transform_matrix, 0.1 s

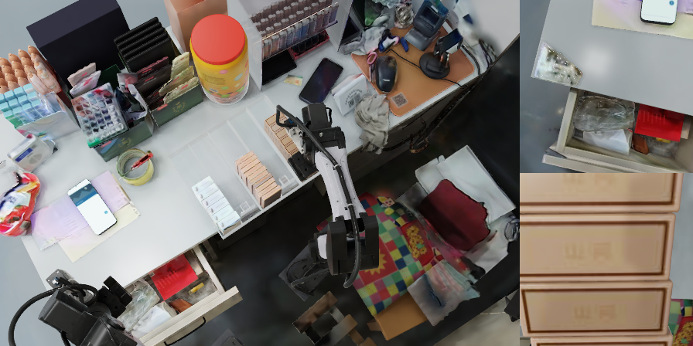R 191 -340 100, 11 -4 -99, -20 -98 2, 71. L 276 245 298, 47 -2 -88, -1 -100 1, 92. Camera 3 46 1442, 19 -20 -96, -72 -70 1
right matrix: 0.974 -0.197 0.112 0.191 -0.194 -0.980 -0.042 -0.340 0.119 0.019 -0.993 0.100; gripper: 0.071
left matrix: 0.883 -0.014 0.468 0.276 -0.007 -1.000 -0.018 0.245 0.469 0.013 -0.883 0.298; gripper: 0.092

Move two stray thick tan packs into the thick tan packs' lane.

right matrix: 0.971 -0.198 0.134 0.194 -0.193 -0.980 -0.049 -0.339 0.141 0.022 -0.990 0.147; gripper: 0.072
left matrix: 0.883 -0.014 0.470 0.276 -0.007 -1.000 -0.018 0.245 0.470 0.013 -0.883 0.298
